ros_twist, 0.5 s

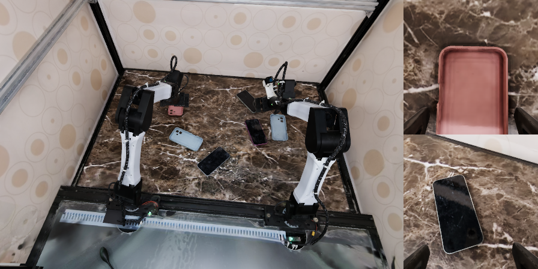R 522 -216 74, 67 27 -69, 38 -93 1, 94. L 516 218 18, 47 3 -88, 7 -100 0, 94. Camera -194 33 858, 53 4 -84, 9 -100 2

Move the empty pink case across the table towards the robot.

right_twist: {linear: {x: 0.061, y: 0.047, z: -0.012}, angular: {x: 0.00, y: 0.03, z: 0.22}}
right_gripper: {position: 0.095}
left_twist: {linear: {x: 0.000, y: 0.000, z: 0.000}, angular: {x: 0.00, y: 0.00, z: 0.00}}
left_gripper: {position: 0.095}
